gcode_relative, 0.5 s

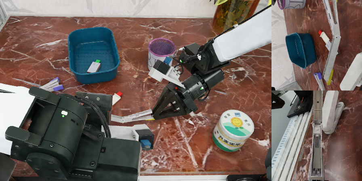R 176 -45 79, -44 82 -38, 82 19 -54, 17. L 107 86 161, 80 -13 -59, -58 7 -81, 93. Camera -164 24 571, 65 -2 -76, -1 -100 2

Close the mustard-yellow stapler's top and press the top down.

T1 G91 G1 X0.3 Y-0.3 Z-0.8 A-0.2 B0.4 C-0.2 S0.0
T2 G91 G1 X-0.8 Y0.4 Z-0.9
